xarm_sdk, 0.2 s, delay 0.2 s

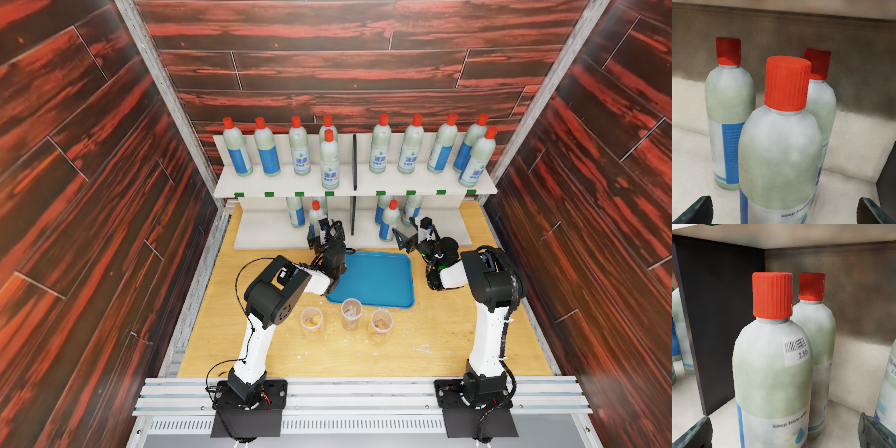R 498 -172 145, 82 57 6, 57 -82 2, 80. L 491 118 153, 96 30 -2, 30 -95 8, 80. Camera -107 63 902, 63 1 -78, 0 -100 -1
right.set_servo_cartesian([497.6, -172.5, 145.0, 20.3, -86.1, -165.5])
right.set_gripper_position(739)
left.set_servo_cartesian([490.6, 118.1, 153.0, 101.0, -85.3, 96.2])
left.set_gripper_position(739)

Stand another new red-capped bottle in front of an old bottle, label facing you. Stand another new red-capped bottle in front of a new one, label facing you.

right.set_servo_cartesian([497.6, -167.9, 108.2, -138.3, -89.1, -3.7])
right.set_gripper_position(745)
left.set_servo_cartesian([489.5, 119.6, 112.0, 177.0, -85.7, 23.1])
left.set_gripper_position(741)
